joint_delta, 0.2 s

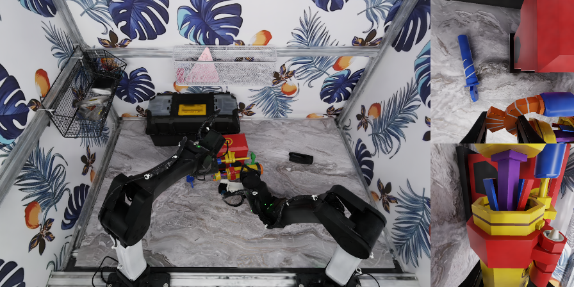R joints 46 101 40 37 33 -76, 369 -52 115, 92 17 -35, 34 7 94, 41. L joints -34 104 82 -47 -15 -39, 372 103 133, 43 2 -90, 13 -99 4, 33. Camera -122 54 900, 63 1 -78, 1 -100 0

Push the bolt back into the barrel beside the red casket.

R508506511486517515459 L500500500500500500467
